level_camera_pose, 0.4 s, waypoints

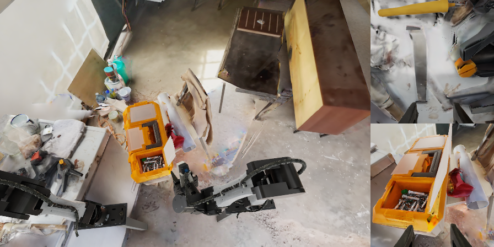R -48 821 242, -48 35 80, 88 15 46, 41. L -658 837 138, -2 100 2, 35 -1 94, 39. Camera 916, -1 87 50, 100 2 0
R488705311452535580588515546041 L336709284498600502535499594039

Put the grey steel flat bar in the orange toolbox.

R489704311453533582588515544040 L337710284501600500535499594038
